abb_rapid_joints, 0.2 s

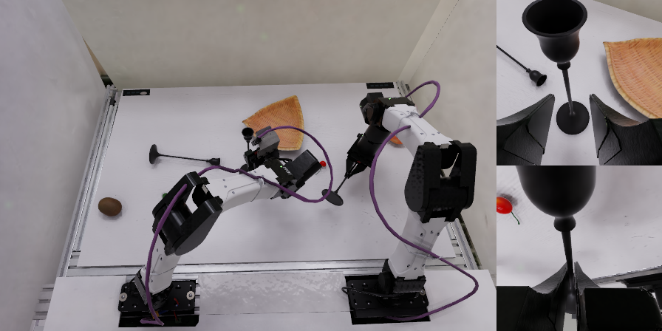R joints 1 115 90 -69 -7 40, 333 -251 82, -7 12 -99, -62 -78 -5, 6. L joints -56 119 87 -36 -78 -68, 375 44 141, 85 49 -19, 50 -86 0, 44. Camera -97 42 888, 50 2 -87, -1 -100 -2
T_ROB_R: MoveAbsJ [1.1,114.7,89.8,-69.0,-7.4,40.0], vmax, fine, tool0;
T_ROB_R: g_MoveTo 6.3;
T_ROB_L: MoveAbsJ [-56.0,119.4,87.2,-35.9,-78.0,-68.0], vmax, fine, tool0;
T_ROB_L: g_MoveTo 44.5;

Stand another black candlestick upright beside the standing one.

T_ROB_R: MoveAbsJ [6.9,112.2,91.8,-68.9,-0.2,45.7], vmax, fine, tool0;
T_ROB_R: g_MoveTo 0.0;
T_ROB_L: MoveAbsJ [-58.3,120.6,93.6,-53.9,-79.4,-81.3], vmax, fine, tool0;
T_ROB_L: g_MoveTo 45.2;
